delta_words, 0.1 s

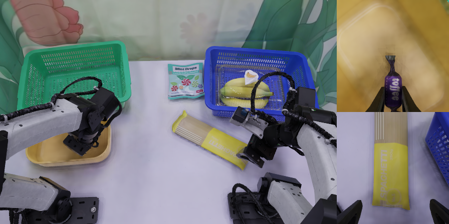R 224 686 299, -42 87 25, 50 0 87, 94. L -263 728 316, -37 92 15, 48 5 88, 24. Camera 768, 0 87 50, 100 0 0

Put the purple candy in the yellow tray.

R left 9 down 16 away 3 tipaway 1 tipleft 2 L right 7 down 14 away 7 tipaway 1 ccw 1 tipright 3 close 3
